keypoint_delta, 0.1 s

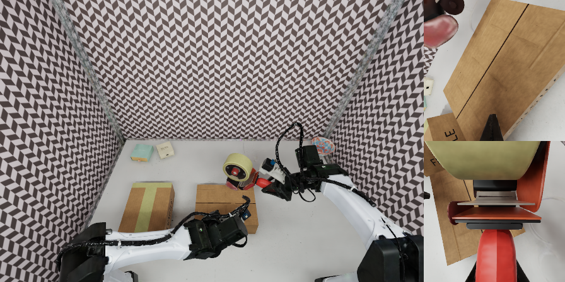R 188 661 403, -67 70 25, 40 5 92, 27. L 23 717 315, 17 67 73, 51 57 -64, 0. Camera 856, -1 72 70, 100 1 0

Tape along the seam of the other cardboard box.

R428452510513507495484503449 L500500500502503497498498503
